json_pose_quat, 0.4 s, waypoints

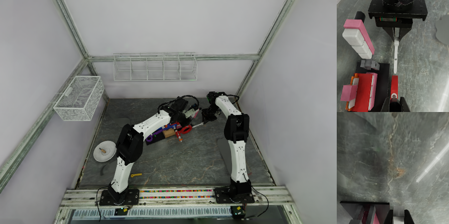R 458 -221 59, -8 23 -97, -92 -40 -2, 12. L 397 -87 165, 33 -58 -75, -89 -45 -4, 12. Camera -114 58 871, 64 -2 -77, -2 -100 1
{"right": {"position": [0.458, -0.221, 0.059], "rotation": [0.077, -0.831, 0.543, 0.097], "gripper": 0.012}, "left": {"position": [0.397, -0.087, 0.165], "rotation": [0.171, 0.792, -0.496, 0.312], "gripper": 0.012}}

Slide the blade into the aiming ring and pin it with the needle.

{"right": {"position": [0.458, -0.222, 0.054], "rotation": [0.075, -0.828, 0.547, 0.100], "gripper": 0.000}, "left": {"rotation": [0.170, 0.792, -0.496, 0.312], "gripper": 0.000}}
